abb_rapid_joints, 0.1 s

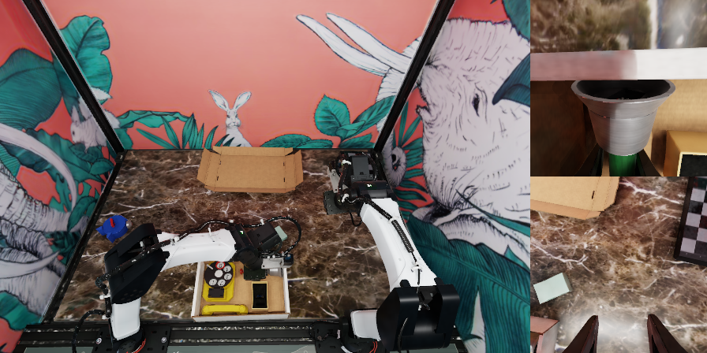R joints 4 77 71 -53 -3 -5, 331 -271 192, 49 8 -87, 17 -98 0, 42. L joints -61 111 73 -37 2 29, 192 -54 18, 8 -24 -97, -100 -1 -8, 29. Camera -126 -58 870, 64 -1 -77, -1 -100 0
T_ROB_R: MoveAbsJ [3.8,76.7,70.6,-53.2,-3.4,-5.0], vmax, fine, tool0;
T_ROB_R: g_MoveTo 41.9;
T_ROB_L: MoveAbsJ [-60.7,111.4,73.3,-37.1,2.2,28.7], vmax, fine, tool0;
T_ROB_L: g_MoveTo 28.9;

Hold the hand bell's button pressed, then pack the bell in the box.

T_ROB_R: g_MoveTo 42.4;
T_ROB_L: MoveAbsJ [-60.5,106.5,82.1,-50.7,3.3,28.8], vmax, fine, tool0;
T_ROB_L: g_MoveTo 28.7;
